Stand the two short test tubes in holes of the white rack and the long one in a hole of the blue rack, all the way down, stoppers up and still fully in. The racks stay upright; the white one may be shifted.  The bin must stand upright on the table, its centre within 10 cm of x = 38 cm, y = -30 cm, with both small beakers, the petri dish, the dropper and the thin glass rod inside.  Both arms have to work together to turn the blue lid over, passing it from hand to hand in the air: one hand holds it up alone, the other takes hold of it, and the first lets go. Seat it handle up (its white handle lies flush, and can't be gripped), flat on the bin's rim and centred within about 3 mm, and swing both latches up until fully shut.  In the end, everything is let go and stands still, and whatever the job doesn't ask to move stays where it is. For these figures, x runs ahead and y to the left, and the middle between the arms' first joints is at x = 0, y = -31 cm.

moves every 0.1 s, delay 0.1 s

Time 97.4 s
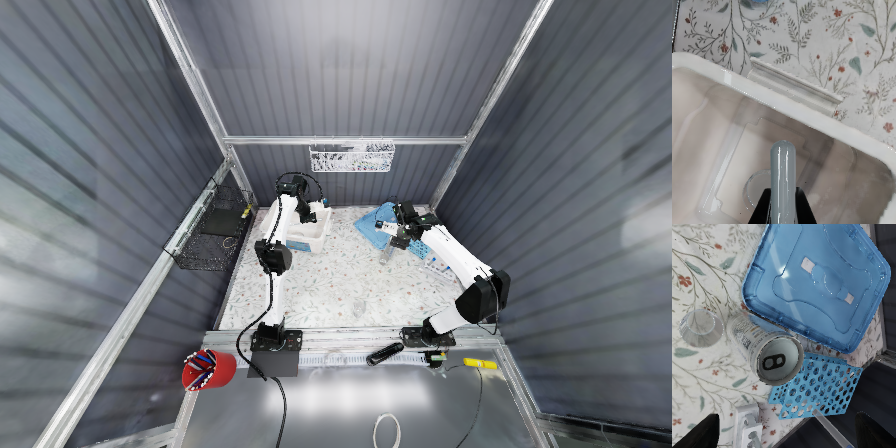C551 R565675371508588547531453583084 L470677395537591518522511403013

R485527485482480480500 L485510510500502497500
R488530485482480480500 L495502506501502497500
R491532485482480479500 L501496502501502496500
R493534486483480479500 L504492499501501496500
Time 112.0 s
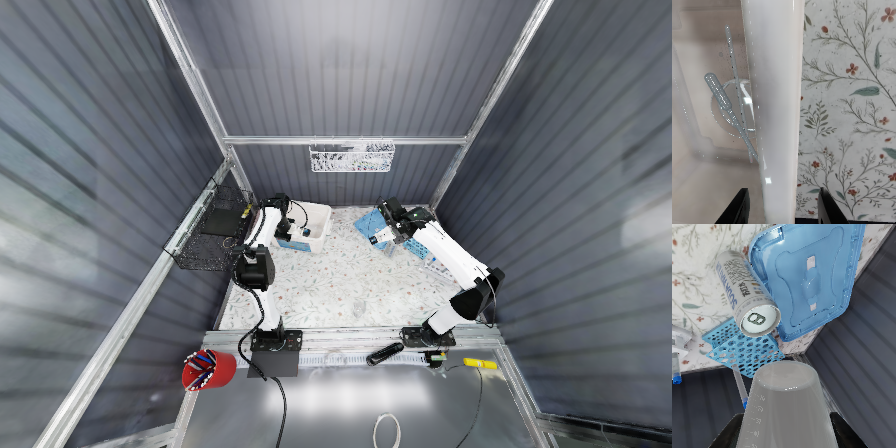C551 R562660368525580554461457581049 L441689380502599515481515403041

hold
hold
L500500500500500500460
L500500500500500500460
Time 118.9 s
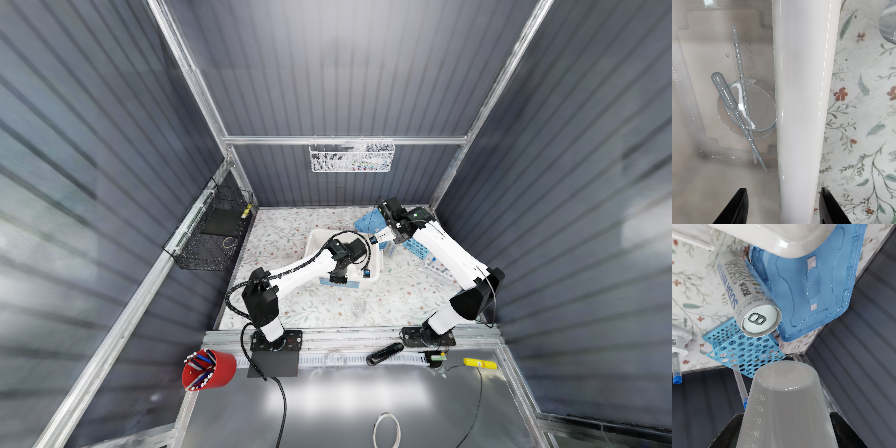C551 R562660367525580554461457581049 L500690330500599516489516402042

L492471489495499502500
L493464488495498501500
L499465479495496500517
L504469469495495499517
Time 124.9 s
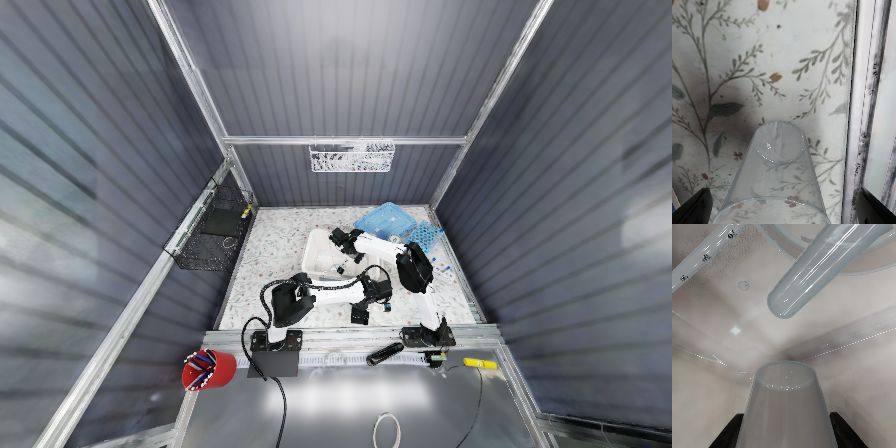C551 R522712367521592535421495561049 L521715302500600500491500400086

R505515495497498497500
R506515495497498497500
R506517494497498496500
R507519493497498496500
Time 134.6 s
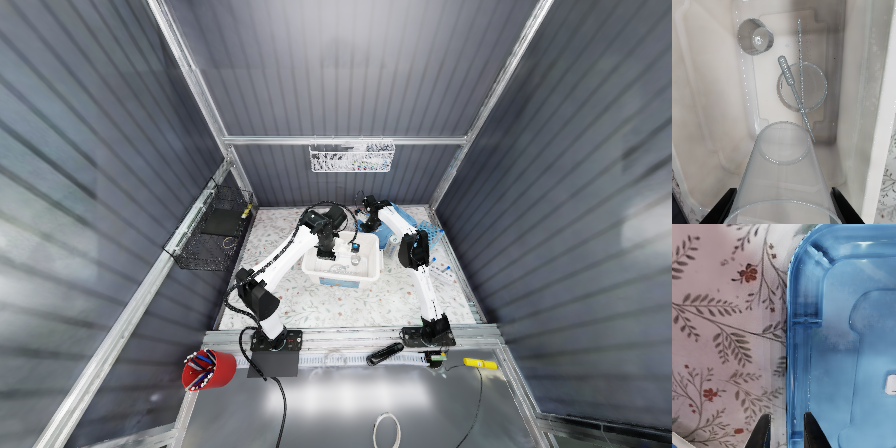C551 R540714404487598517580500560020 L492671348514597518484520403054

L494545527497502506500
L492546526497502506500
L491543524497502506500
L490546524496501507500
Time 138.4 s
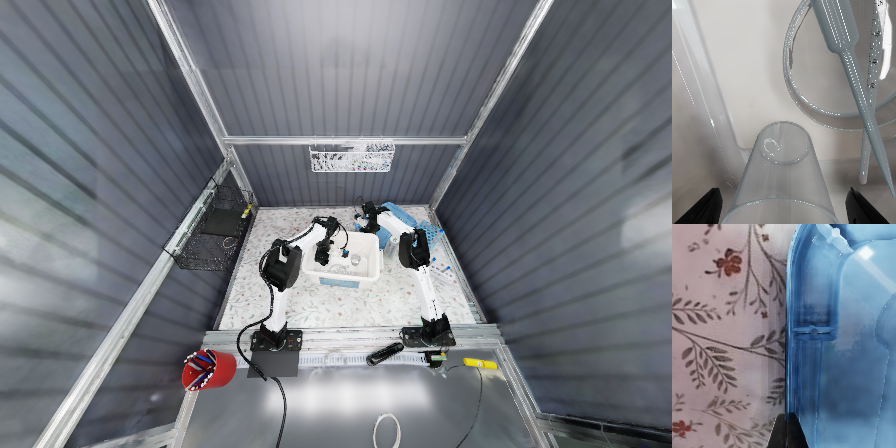C551 R541724404488598518580499560001 L483714365500600500478500403075

hold
L500491497499501500500
R500503501 L499483494498501500500
R496503502 L504471497500501494500
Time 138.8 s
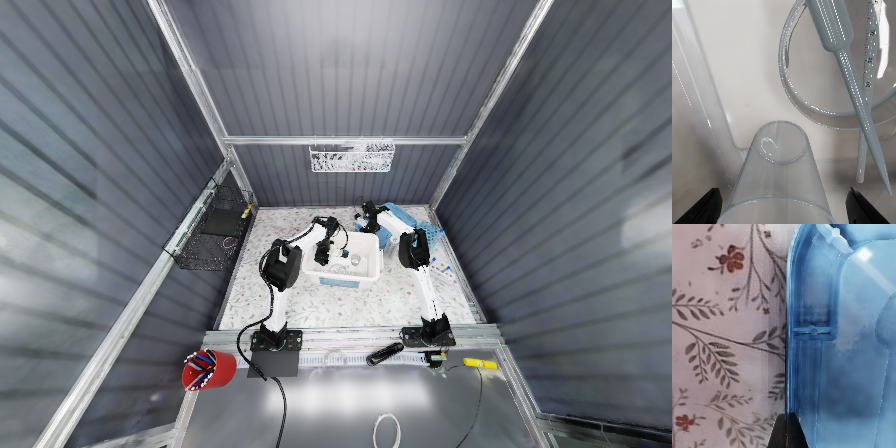C551 R541723404488598517580500560001 L483713364499600498477498403075

R491502502500501500499 L509462501503501489500
R488501502501502499499 L516454500506501481496
R485500501501503499499 L522445498508501475500
R482499501501504499499 L528444493509501471494
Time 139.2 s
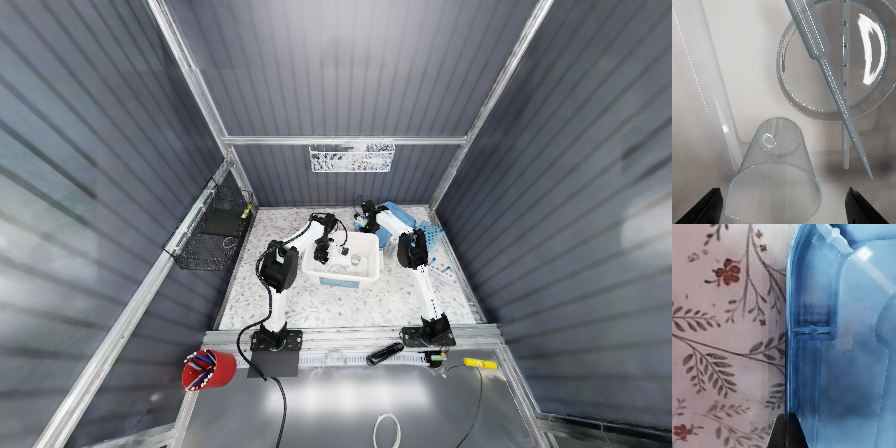C551 R539723406488598518581499559001 L486704363512599499477502403072

R479499501501504499499 L531449488509501470500
R479498502501504498499 L534457483507502470494
R480497502501505498499 L537459484507502470500
R487498501501504498499 L530468491506501477500
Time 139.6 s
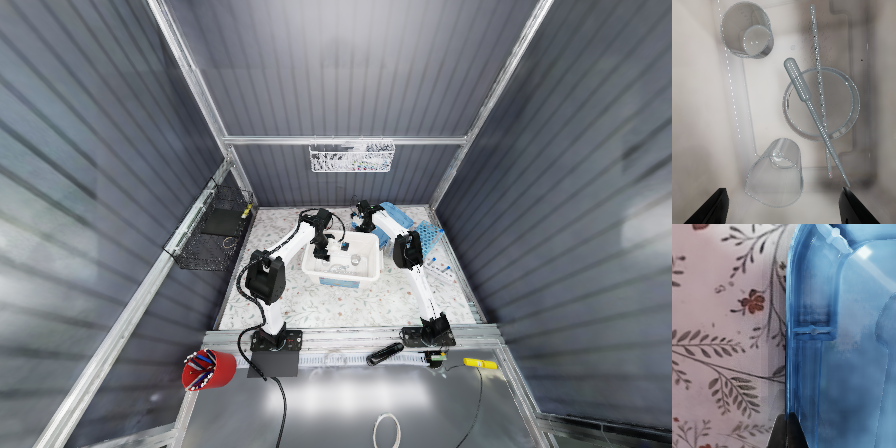C551 R533723407488598518582499557001 L492692358537593503478512403065

R493493501502504497499 L531466490506501476500
R496487502504504497499 L533463488507502475500
R497488504504503498499 L528469489506502479500
R498482506507502498499 L530462487507503477493
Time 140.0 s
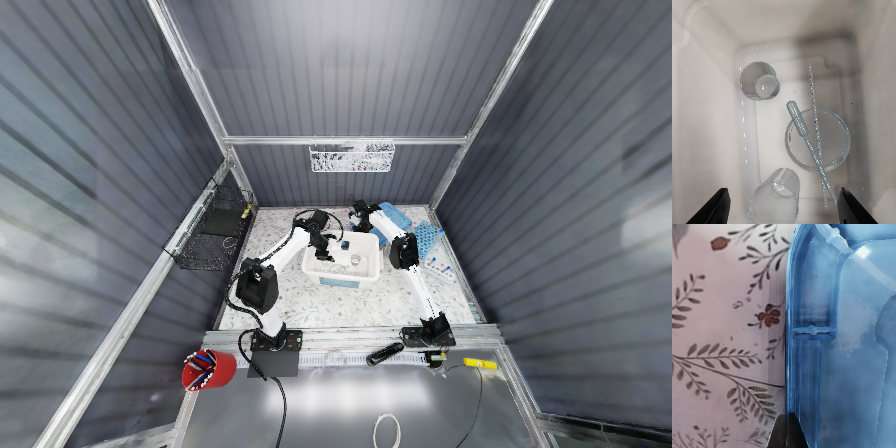C551 R531722406489598518584499555001 L498686354553585506481518404065

R497474509509502498499 L532459486507503474493
R499464511511503497499 L532457480507504471493
R500454512513503497499 L533452478508505468500
R502444513515503498499 L531448478508506467495
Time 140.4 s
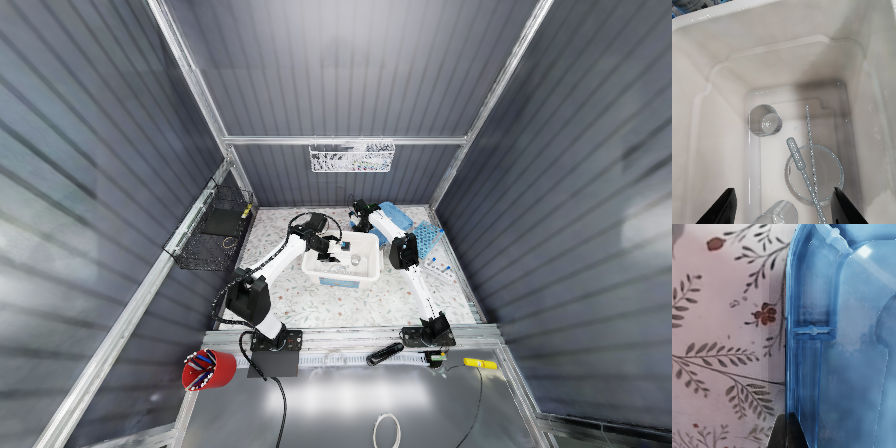C551 R532720407492598520584496554001 L504679348569572507484525404055

R504437512515503498499 L529446478508506467500
R506427510517503499499 L525445477509507467495
R507420510518502499499 L521445475509508467500
R508416508519501500499 L517443474509508466494
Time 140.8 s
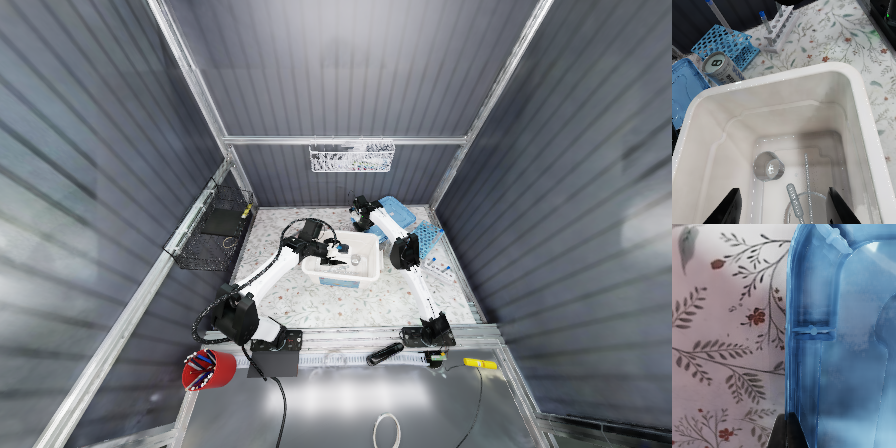C551 R533710409493596527585492552001 L509669341586551507489531406049

R509419505518501500499 L514442474509509466500
R509421502517499500499 L511440472510510467495
R510423499516497501499 L509439471511510468500
R509425495514495501499 L506441471511510471500
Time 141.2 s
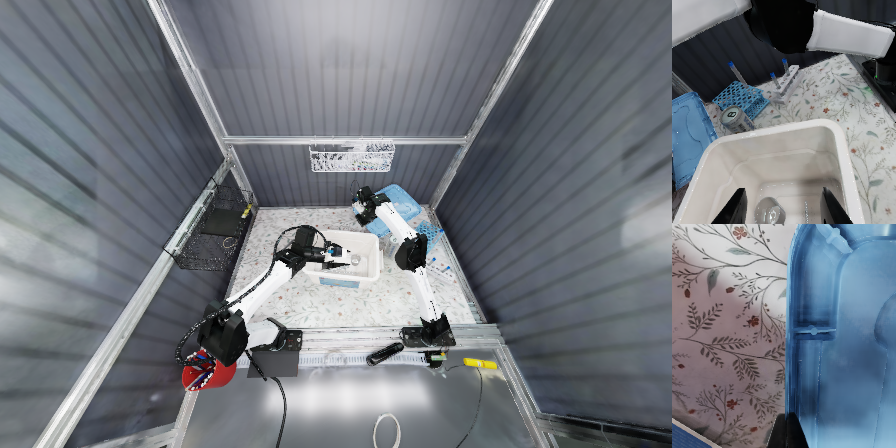C551 R535693408491593536585488552001 L511659334597525504494536407042

R508425492514494502499 L504445472511509473500
R506433492513495503499 L502452477510508478500
R506433489512495505499 L499455476509508479500
R507433486511495506499 L497455474509507479500
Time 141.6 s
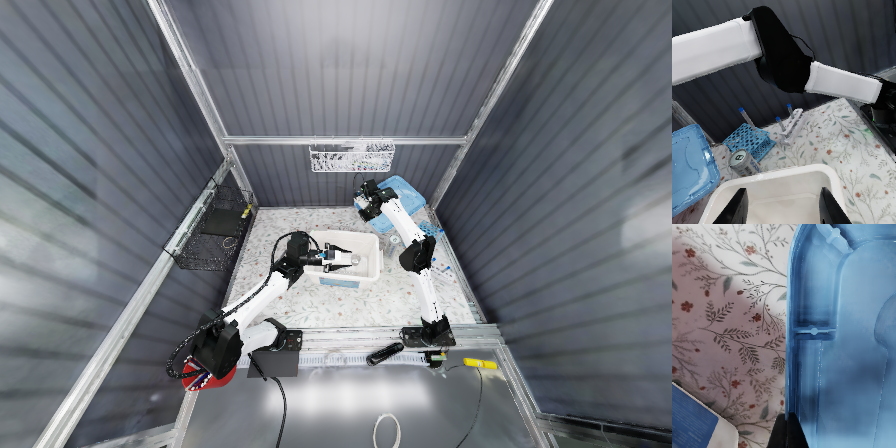C551 R536679405487590541582486555001 L511650329600506499496540408042

R506445489509496505499 L497461476509506482500
R508450489507497508499 L495459474510506481500
R508451488505498511499 L493457473510506480500
R513449482503499513499 L491458471509506479500
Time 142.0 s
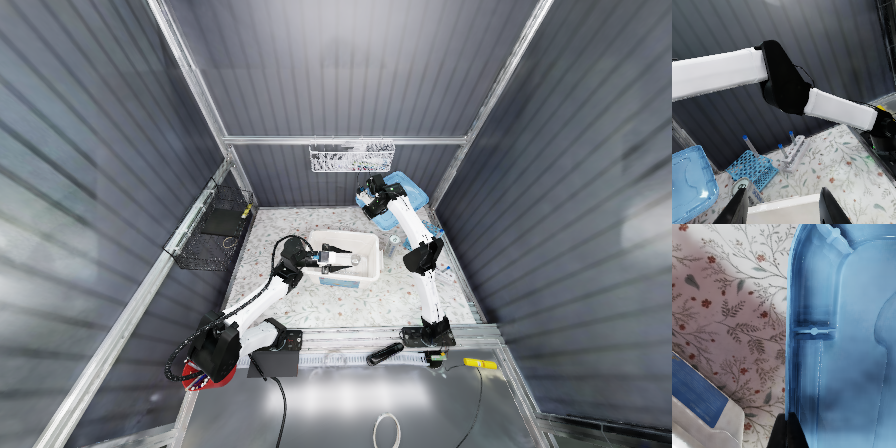C551 R538672401482590539581492558001 L511644324600492494498542409042

R516445478503499514499 L490457470509506479500
R516443474503499515499 L490461473508506481500
R514443471502499515499 L491466475507505483500
R509447466501498516499 L493476481505504487500
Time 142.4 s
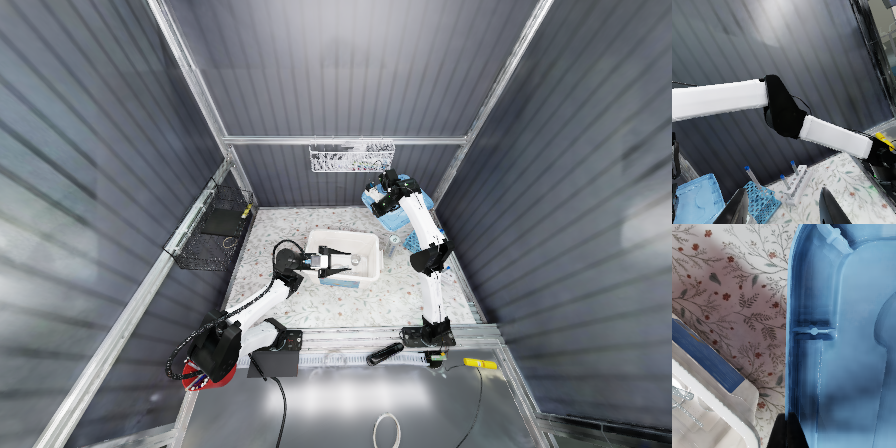C551 R544661395472589536583504556001 L509636318597479488499546411042

R504451463500498517499 L496485486503503490500
R499458471502498514499 L497489490503501492500
R492456471504497515499 L498491492502500494500
R487455472505497516499 L498490493502500494500
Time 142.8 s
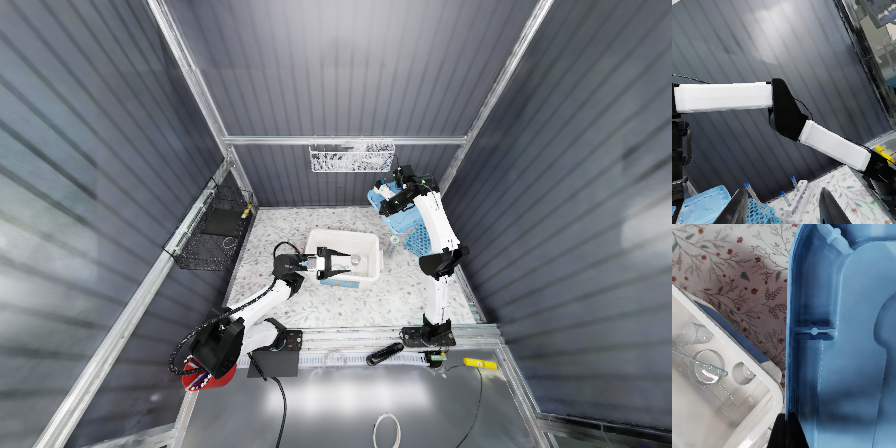C551 R546652385461586532581516556001 L508634316596475485498547412042

R484454469504497518499 L498491494502499495500
R487459476505498515499 L498491495502499495500
R485457476506498515499 L498492495502499495500
R484455475507497516499 L497492497502499495500
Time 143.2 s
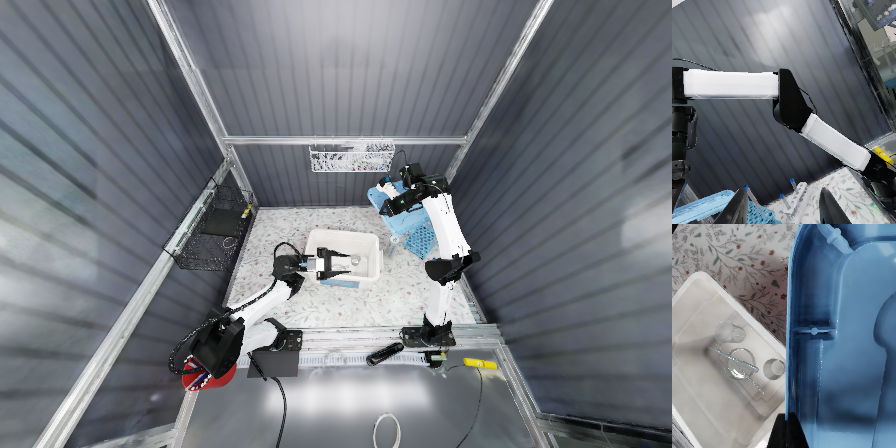C551 R543643378450581531578526557001 L508634315595474484498548412042

R481452472507497517499 L498493498501499496500
R484457477507497515499 L498494499
R484453476509497515499 L499498500
R483452475509497516499
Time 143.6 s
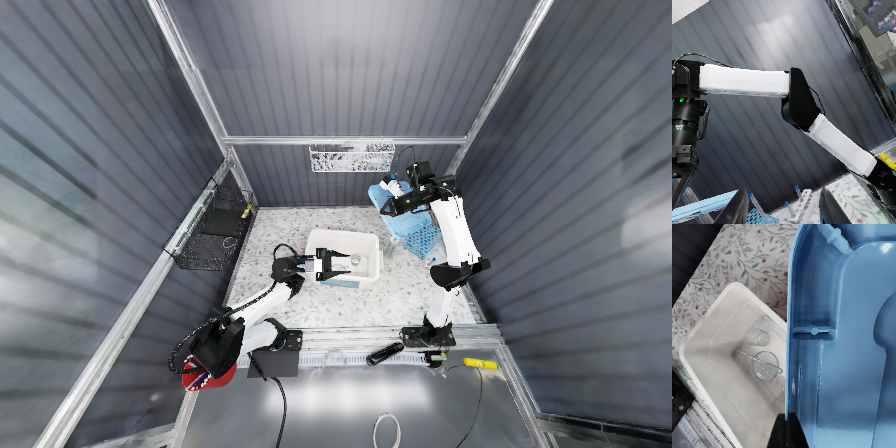C551 R541635371441574532575535557001 L508632315594471484501549413042

R482448472509497517499
R484454478509497515499
R484451477510497516499
R484448477510497517499
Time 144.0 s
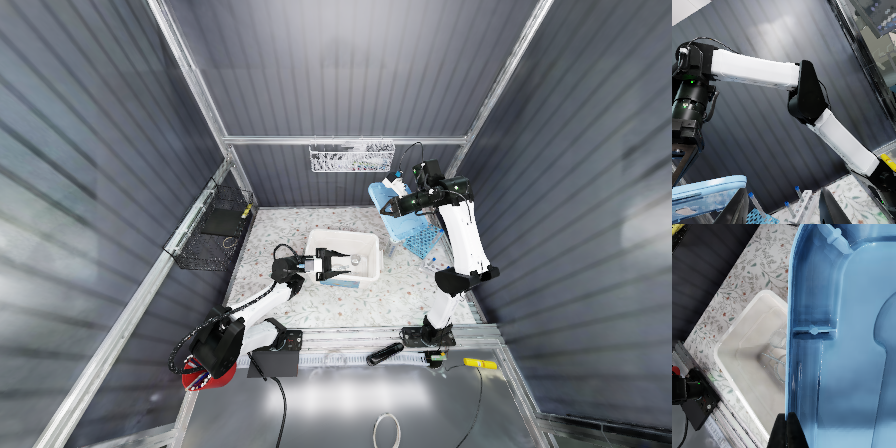C551 R538627364434568532571542557001 L508632315594470484501549413042

R483442473511497519499
R485447477512497516499
R485443475512497518499
R484441473512497519499
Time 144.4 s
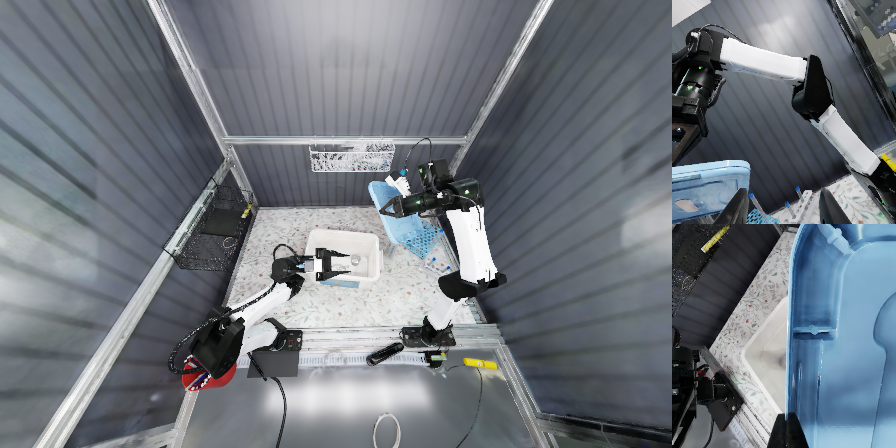C551 R536619357428561532567549556001 L508632315594470484501549413042

R483438470512496522499
R485444475512496519499
R486444474511496520499
R484445475509496521499
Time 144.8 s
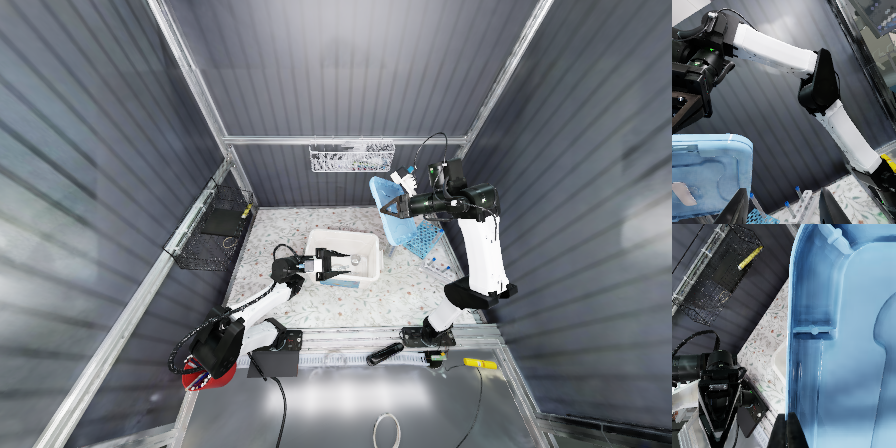C551 R533608349420551533560557557001 L508632315594470484501549413042

R482443473508495523499
R483440468507494525499
R484437466507494527499
R487440469508495525499
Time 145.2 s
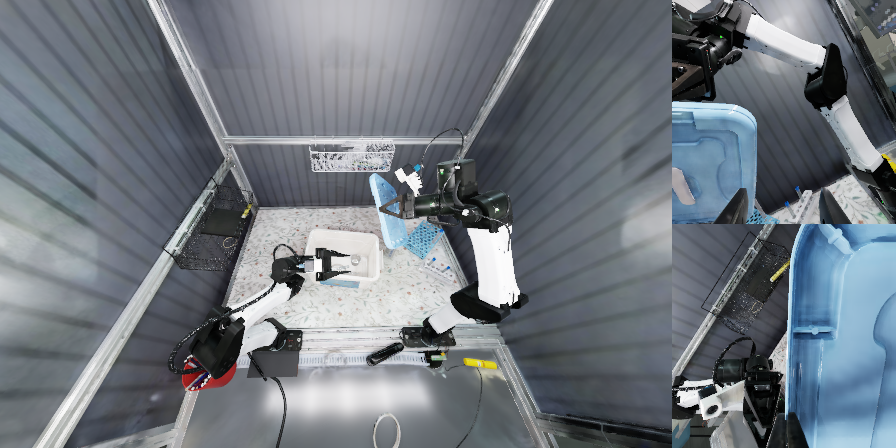C551 R529599341413538531549568555001 L508632315594470484501549413042

R487440467506494527499
R488441468506494528499
R490448473506494525499
R492451473506494525499
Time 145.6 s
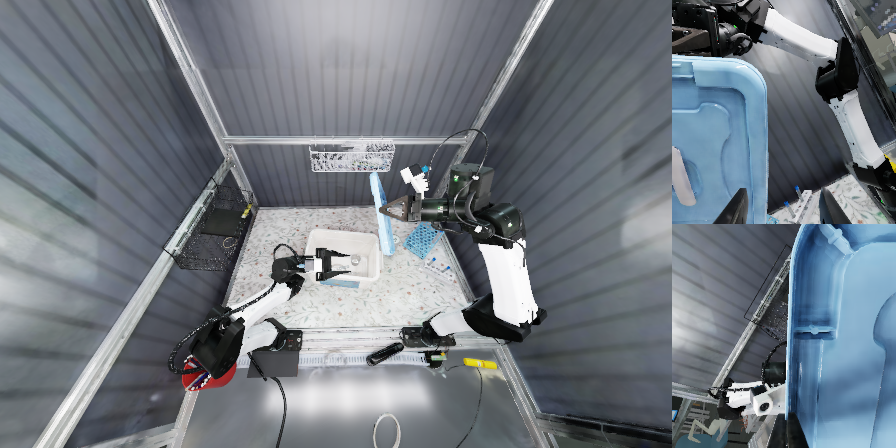C551 R526591332407524527534579551001 L508632315594471484501549413042

R493454474507495524499
R494459474506495523499
R497460478508496520499
R499462482509497519499
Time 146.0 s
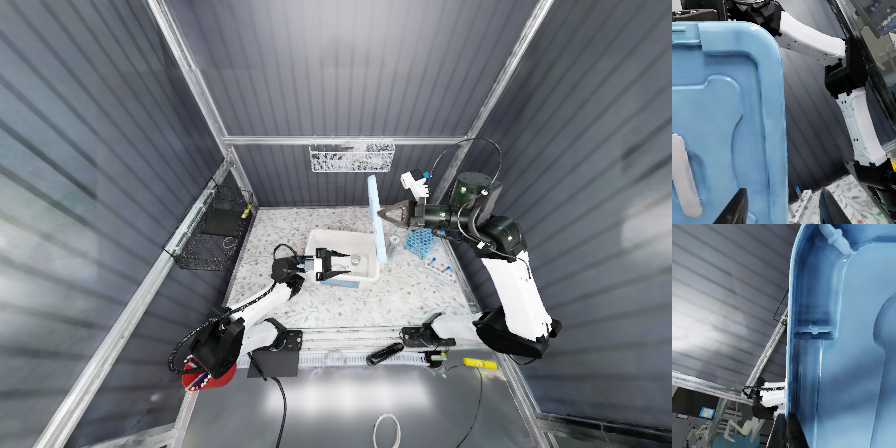C551 R524588326403512523522586546001 L508632315594471484501549413042

R500466484509498518499
R500470484508498517499
R501470483508498517499
R502469486510499515499
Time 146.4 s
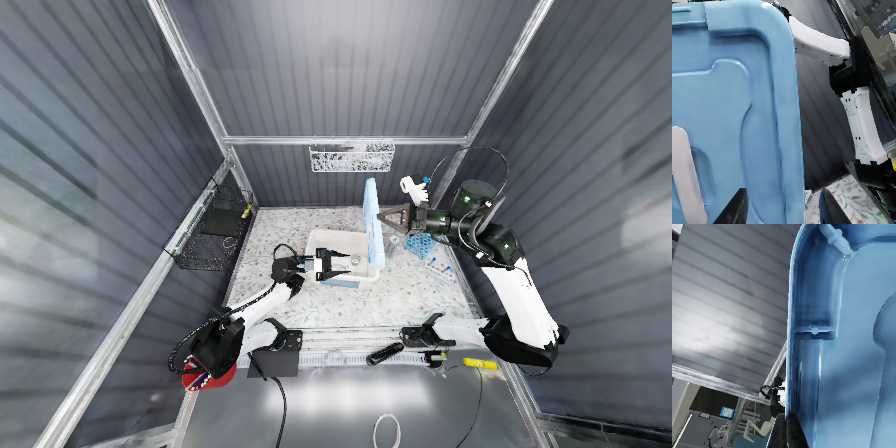C551 R523588324402506520514589543001 L508632315594471484501549413042

R503470486510499515499
R503472486510499515499
R504474487510500514499
R504472488510500512499
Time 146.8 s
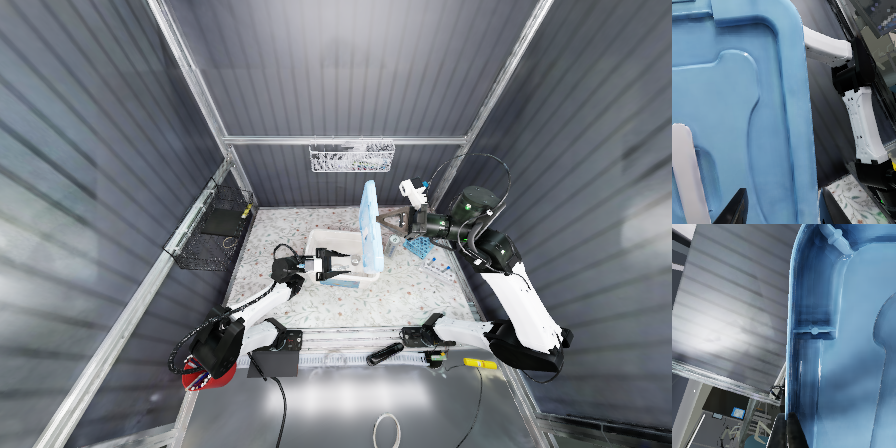C551 R522589322402501519509591540001 L508632315594471484501549413042

R505470491512500511499
R505470492512500511499
R505471492512500510499
R505472491512500510499
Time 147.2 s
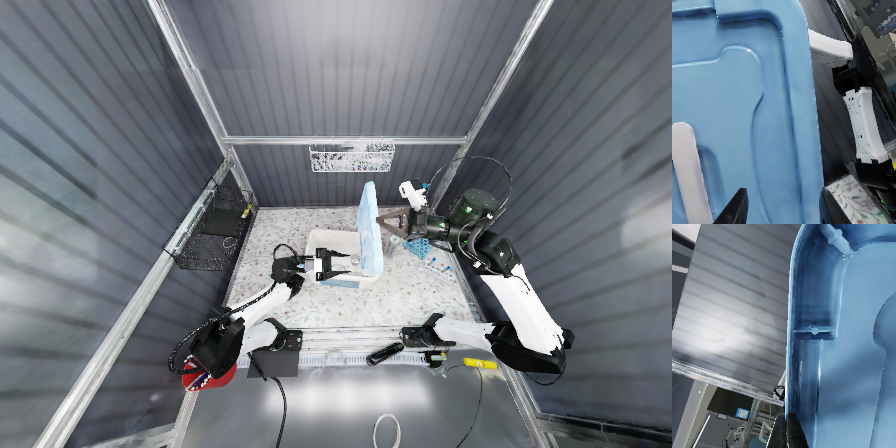C551 R522587321402499520507591541001 L508632315594471484501549413042

R505475492511500509499
R504478493510500508499
R502482497508500506499
R500488500506501504499
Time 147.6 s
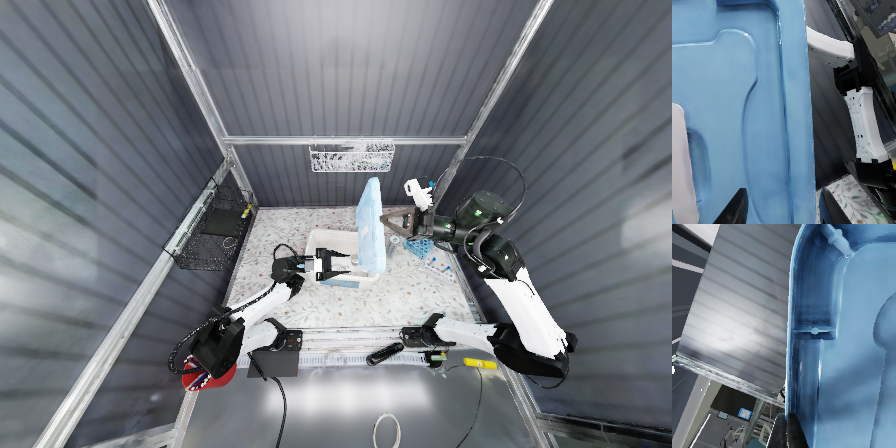C551 R523583319402493519502588547001 L508632315594471484501549413042

R499492502504501503499
R499496502
R499499502
R499501502
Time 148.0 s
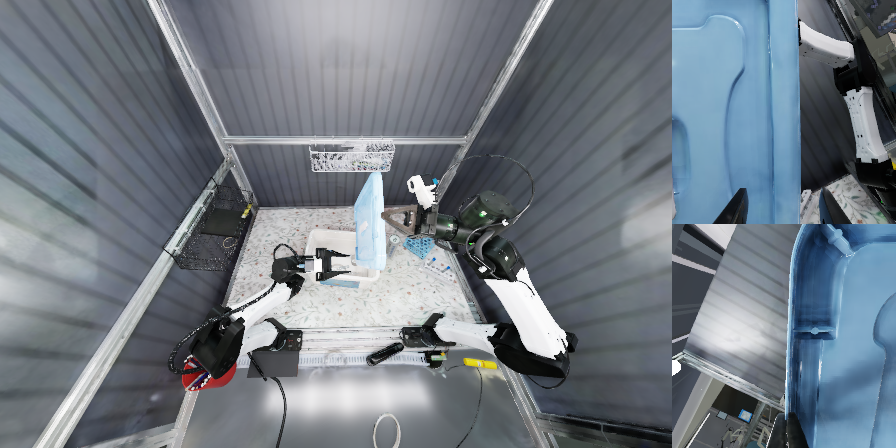C551 R523581319402489519500587550001 L508632315594471484501549413042

R499502501
R499502501
R499502501
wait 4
L507499502499498501500
L513499503498496501500
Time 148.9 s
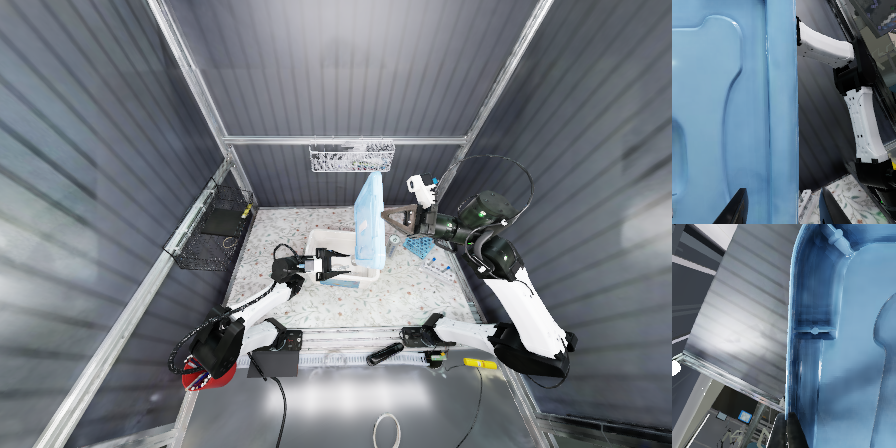C551 R523581319403489519500587550001 L508632315594471484500549413042

L519496502498496500500
L520493504499495499500
L517490507500495499500
L514489508501495498500
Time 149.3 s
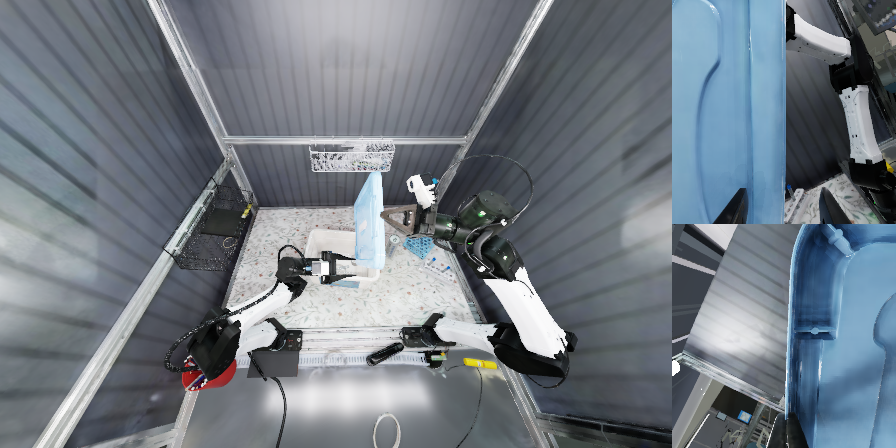C551 R523581319403489519500587550001 L513634312595473485499547411042

L513490508501496498500
L513491507501497498500
L512491507501497498500
L511490506501497497500
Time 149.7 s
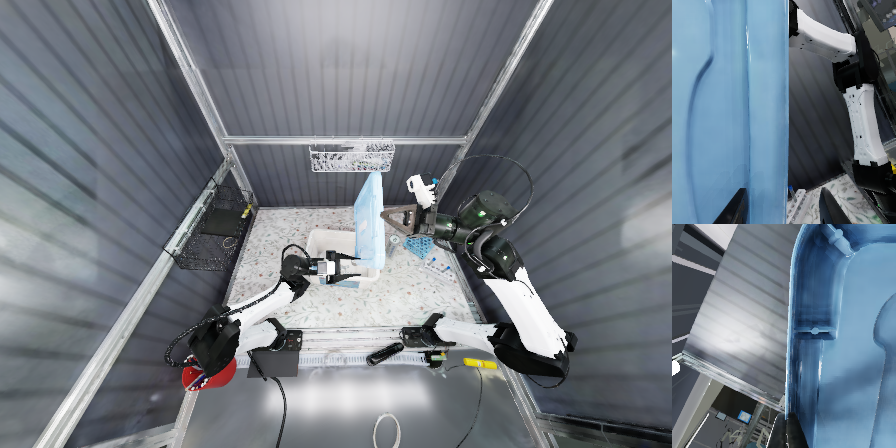C551 R523581319403489519500587550001 L517634313595474486499546411042

L511489505501498497500
L512489504501498497500
L509489504502498497500
L506489504502498497500
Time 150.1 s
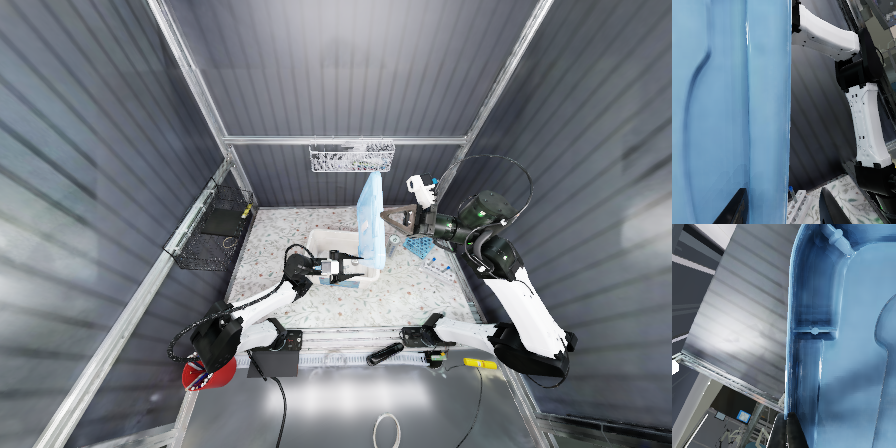C551 R523581319402490520501587550001 L519634313595473486500546411042

L505488503502498497500
L504488503502499497500
L504488503502499497500
L504488503502499497500
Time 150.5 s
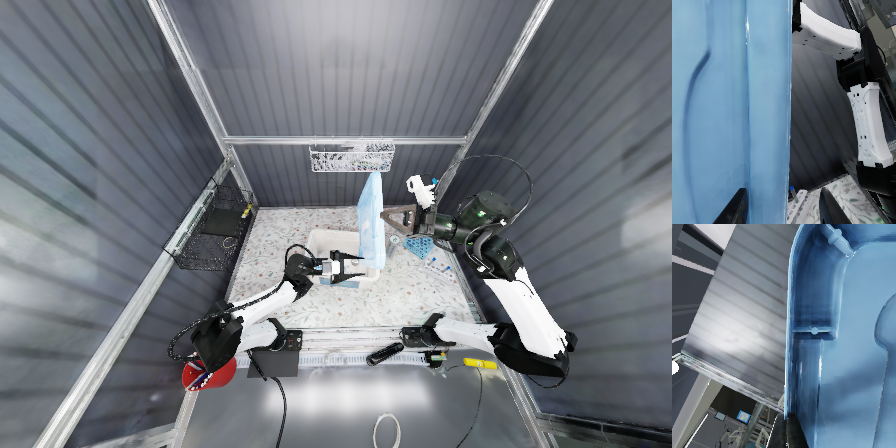C551 R523581319403490520501587550001 L519634314595473487500546411042

L503490502502499497500
L501490500502499497500
L500491500502499497500
L499492500502499498500
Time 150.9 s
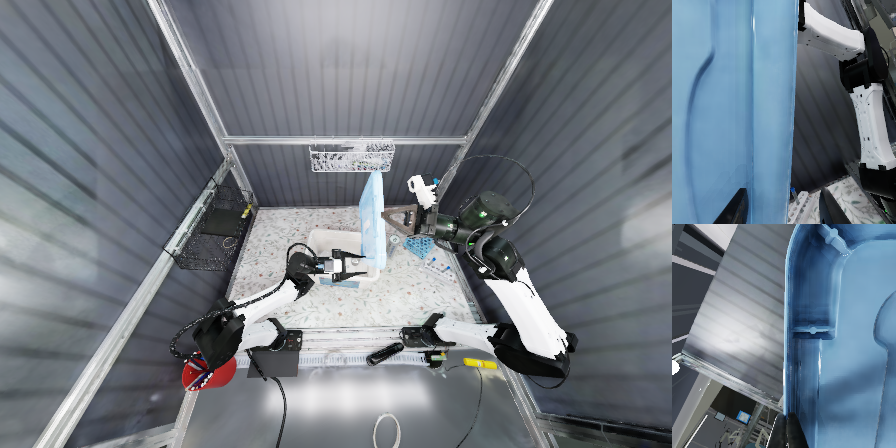C551 R523581319403489520501587550001 L520631314595472487501547412042

L498499501
L499504500
R501499498 L499504500
R501499498 L499504500
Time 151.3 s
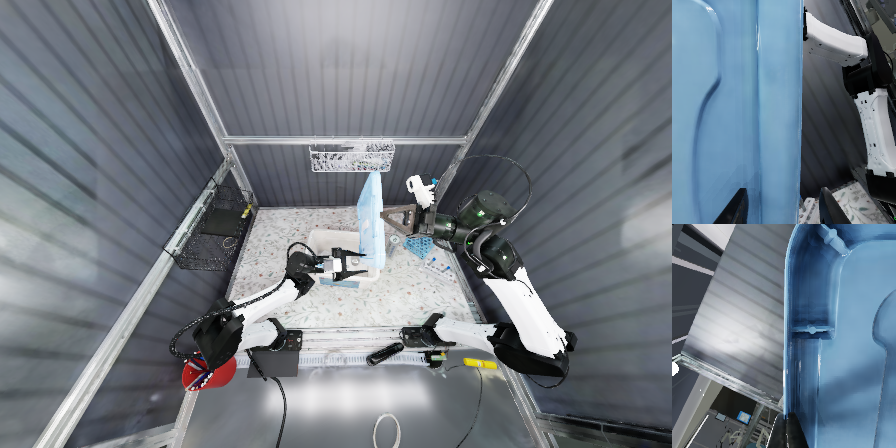C551 R523581320403490520501587549001 L520630314595471487503548412042

L499504500
L499504500
L499503499
L499504499
L500504499
L500505499
L501504499
L500503500
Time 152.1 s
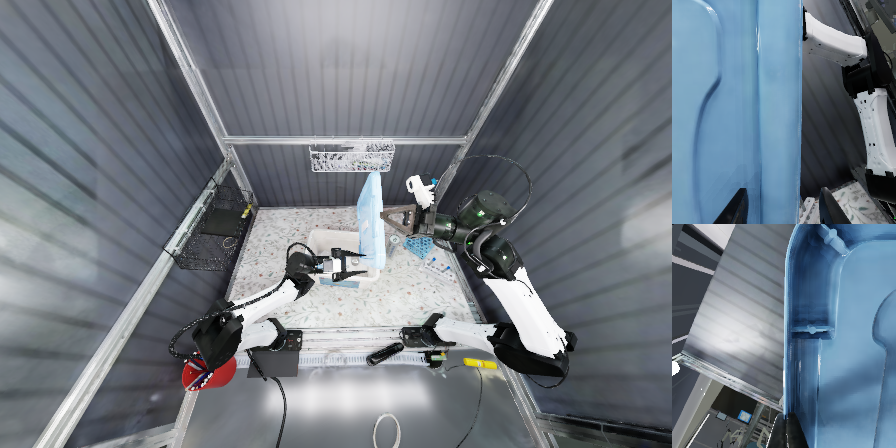C551 R523581319402490519501587549001 L520631314595471487502547412042

hold
hold
hold
L500501499500501500460
L500500499500500500460
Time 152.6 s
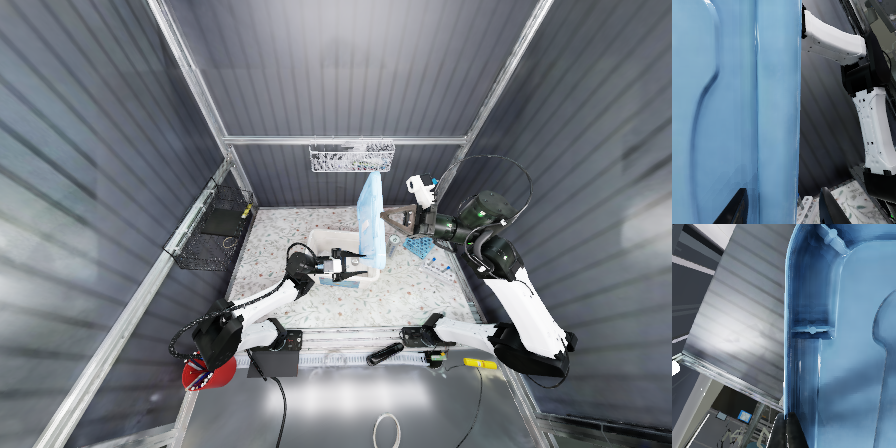C551 R523581319402490519501587549001 L520631314595471488503547412021

L500501499500501500480
L500501498500501500480
R500499501 L500501498500501500480
R500498501 L500501498
R500498501
R500498501
R500498501
R501498501
R501498501
R501498501
R500498500
R500498500
R500498500
R501498501
R501498501
R500498500
R500498499
R500498500501500500514
R501498501501500500513
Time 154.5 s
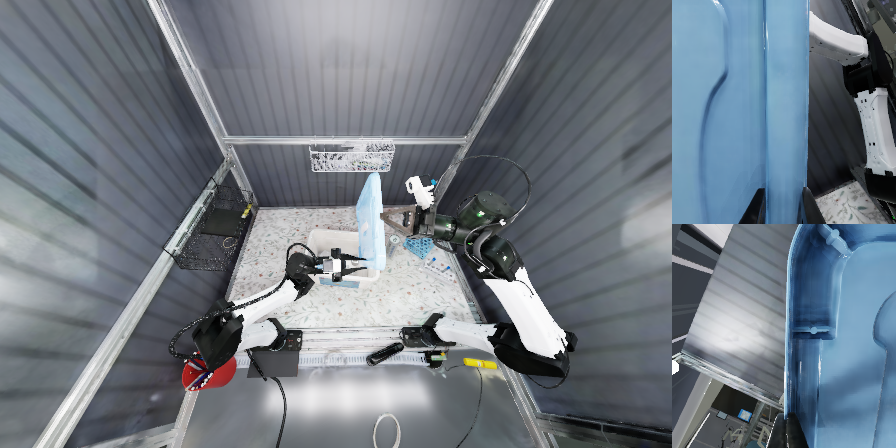C551 R523581319402490519501587550004 L520631314595471487503547412021

R500498500500500500509
R499502499 L501498501
R499502500497499499500 L501498502
R500502500497500499500 L501498502
R507503495496497499500 L500498502
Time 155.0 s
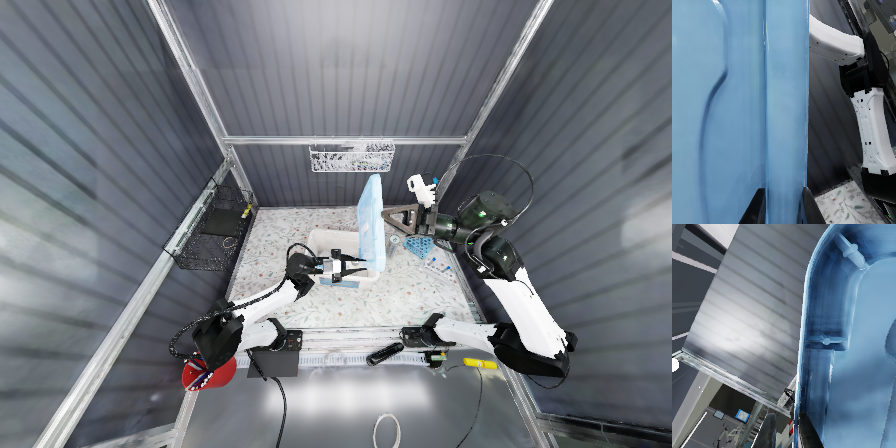C551 R523580319403489519500585552014 L520631313595471487502547412021

R513505489496494499500 L501498502
R525506487495495500500 L501498502
R533507484495496500500 L500497502
R532518489493500500518 L500496502
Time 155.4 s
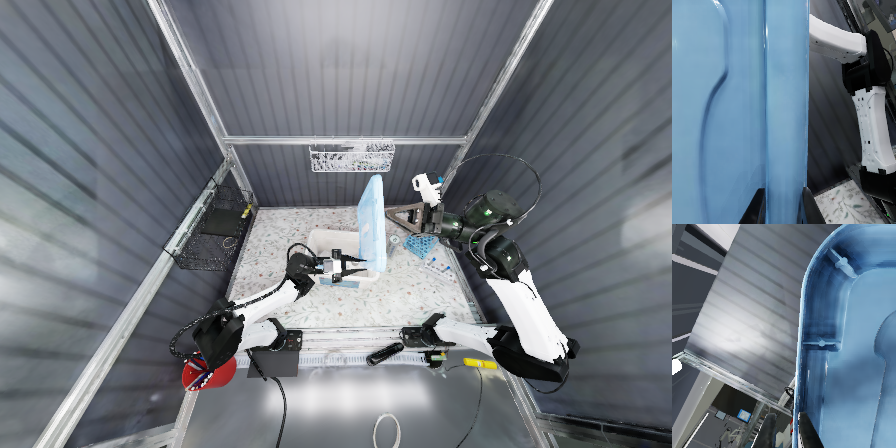C551 R531579319403487521500585552014 L520633314595472486501546411021

R524535500489502499518 L499494501
R514548512485502497509 L498493500
R508555523483502496512 L498493500
R505556527483502496512 L498493500
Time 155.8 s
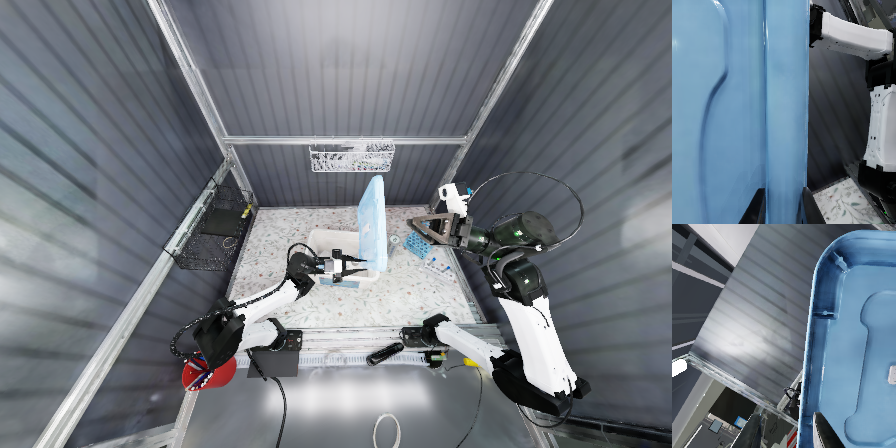C551 R540585317405485528502586551036 L521633314595473486500546411021

R505557525484502497506 L499493500
R503543516487501498500 L498494500
R503543515488501498511 L499494501501499500490
R504546517488502499511 L500495502501499502490
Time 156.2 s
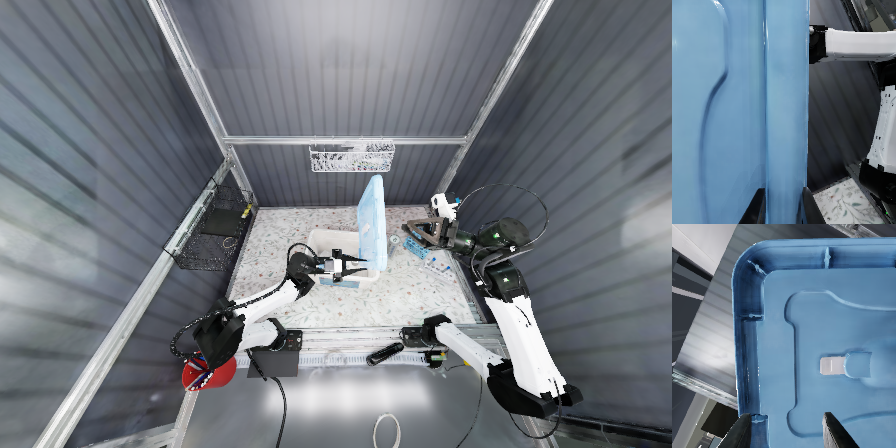C551 R542595323406488533505589545047 L521633314595472487501546411021

R506556522486503498505 L502496503500499505490
R503547519486501498500 L501499502500500504490
R503545518487501499510 L503503504498500507490
R504547517488502499510 L504507506497500510490
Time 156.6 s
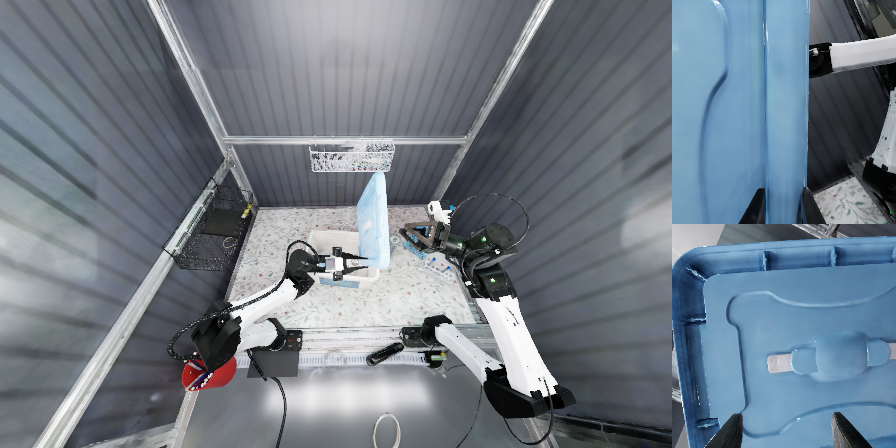C551 R544605328408491539508591540057 L521631315596475488501546411021

R507557521486503499506 L504506507496499512490
R505547516487502499500 L502505504497500510490
R505546516487502499510 L502507503497500511490
R505548515488502500510 L503509505496500512490
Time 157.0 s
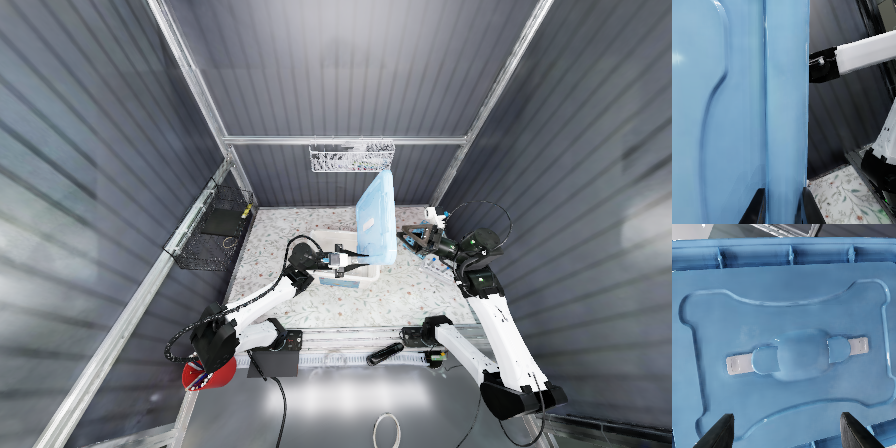C551 R546615333410493544510593534068 L523631317598483491499544410021

R507557519487504500505 L504509506496500513490
R505549514487503500500 L502508503497501510490
R506547513488503500510 L503508502497501511490
R508548514488504500510 L503509503496501512490
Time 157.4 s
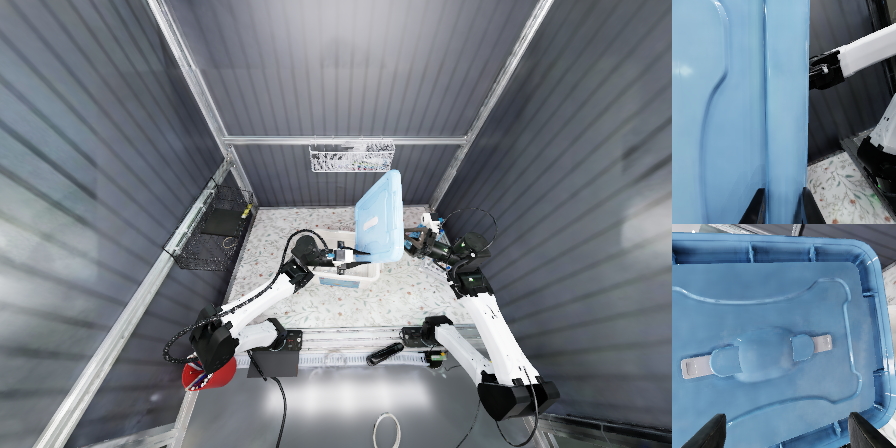C551 R548626338412496547511595529077 L524632319599492492496541409021

R510559518486505500506 L504507504496501513490
R507549513487504500500 L503507503496501510490
R507548511488504501510 L505511503495501512490
R508549511489505501509 L506513503494501514490
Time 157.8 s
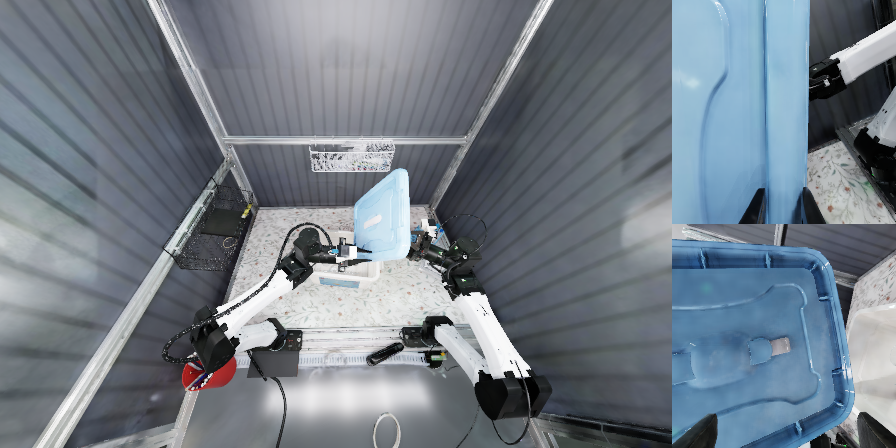C551 R550636342414498552513596524088 L525630320600501493493539408021

R510560515487506501500 L508510503494501515490
R507548511488504501500 L505509501495502511490
R507547510488505501500 L504511498495502512490
R508550509489506501500 L506511496494503513490
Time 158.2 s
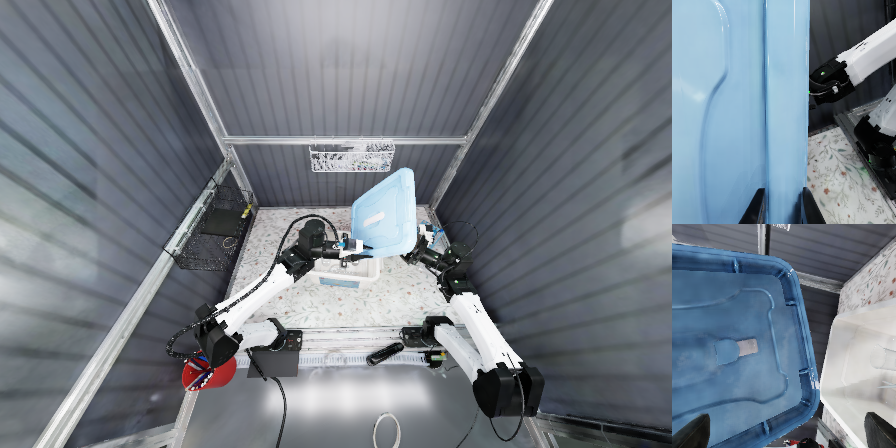C551 R553647346417501556513597518092 L526630323599511496492535407021

R510560510487507501500 L507508496494503515490
R510564511486507501500 L507506495495503516490
R509562510486507501500 L505509493494503517490
R507560509486507501500 L504512492493503517490
